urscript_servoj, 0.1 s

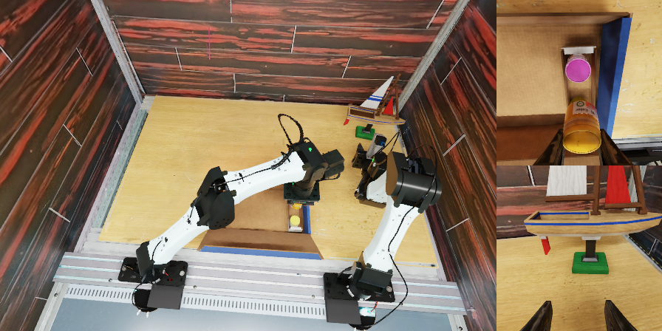R joints -12 122 40 71 -4 1, 485 -393 76, 97 -13 -18, -14 -99 -2, 49. L joints -63 140 139 -86 0 -62, 222 -122 109, 2 -4 -100, -1 -100 4, 31. Camera -159 16 883, 55 3 -84, 7 -100 1
servoj([-0.2111, 2.1278, 0.7049, 1.2462, -0.0694, 0.0180]) # right
rq_move(116) # right
servoj([-1.0948, 2.4504, 2.4279, -1.4962, -0.0066, -1.0824]) # left
rq_move(168) # left

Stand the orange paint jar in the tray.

servoj([-0.2288, 2.1415, 0.7338, 1.2136, -0.0411, 0.0109]) # right
rq_move(119) # right
servoj([-1.0950, 2.4521, 2.4430, -1.5044, -0.0045, -1.0826]) # left
rq_move(202) # left
